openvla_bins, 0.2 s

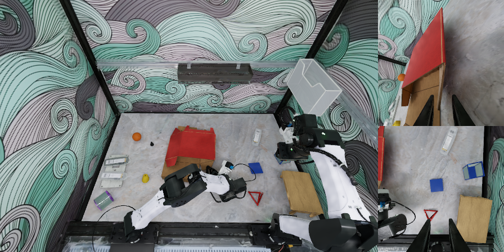R 394 120 725, 0 31 95, 100 1 0, 26. L 111 232 908, -30 -44 85, 65 55 52, 27. Camera 884, 0 -65 -76

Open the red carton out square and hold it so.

128 128 128 128 128 128 72 127 124 135 127 128 128 44
